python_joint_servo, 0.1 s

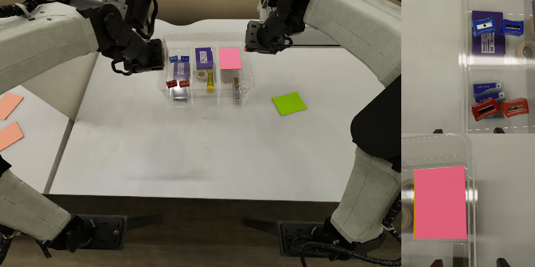R joints 18 126 116 -51 1 17, 522 -148 152, 48 14 -86, 3 -99 -14, 40. L joints -22 109 92 -43 -5 -24, 450 146 153, 50 -10 -86, 4 -99 13, 37. Camera 58 -4 544, 40 2 -91, 3 -100 -1
right.servo_j([0.306, 2.193, 2.029, -0.882, 0.018, 0.304])
right.gripper.move(0.040)
left.servo_j([-0.384, 1.905, 1.607, -0.754, -0.091, -0.426])
left.gripper.move(0.037)

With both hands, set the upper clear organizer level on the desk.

right.servo_j([0.302, 2.277, 2.066, -0.843, 0.014, 0.302])
right.gripper.move(0.030)
left.servo_j([-0.376, 1.984, 1.620, -0.691, -0.091, -0.427])
left.gripper.move(0.031)
